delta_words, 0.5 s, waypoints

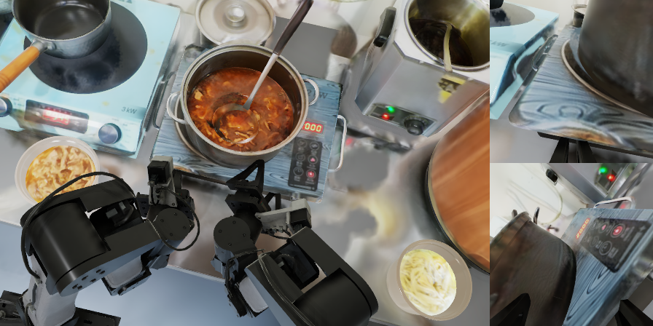R 147 775 299, 41 12 90, 49 81 -33, 83. L -28 821 322, 15 28 95, 98 -19 -10, 10. Camera 872, 12 91 39, 99 -13 0

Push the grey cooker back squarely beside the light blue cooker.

R left 13 down 18 near 5 tipnear 3 ccw 2 tipright 2 close 1 L right 14 down 9 near 12 tipnear 1 cw 3 tipright 2 close 1
